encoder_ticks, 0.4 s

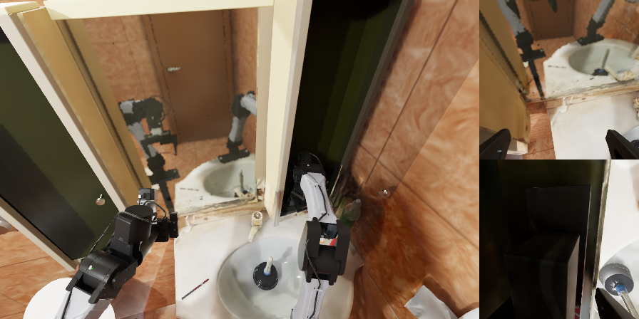R joints -8 113 104 -67 3 66, 424 -296 149, 21 -7 -97, -95 -26 -19, 66. L joints -23 53 67 -48 -19 -13, 280 176 316, 84 1 -54, 0 -100 -1, 92. Camera -69 -60 895, 71 -1 -71, -3 -100 -1
1955,3329,3226,1281,2086,2804,66,1785,2651,2807,1496,1831,1903,92

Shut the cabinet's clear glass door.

1958,3361,3374,1161,2086,2801,66,1785,2651,2807,1496,1831,1903,92
